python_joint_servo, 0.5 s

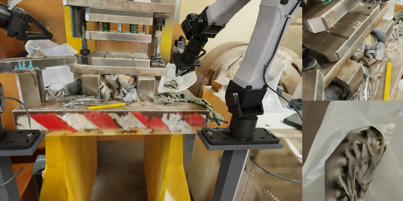R joints 13 81 48 -19 1 0, 352 -225 90, 58 13 -80, 21 -98 0, 18. L joints 21 38 44 -63 64 65, 175 221 232, 55 -75 -38, -83 -53 -16, 28. Camera -417 6 274, 92 -14 -37, -13 -99 6
right.servo_j([0.228, 1.418, 0.831, -0.337, 0.020, 0.008])
right.gripper.move(0.018)
left.servo_j([0.366, 0.659, 0.767, -1.104, 1.117, 1.137])
left.gripper.move(0.028)

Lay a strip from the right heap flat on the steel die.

right.servo_j([0.093, 1.092, 0.751, -0.580, -0.271, -0.378])
left.gripper.move(0.029)
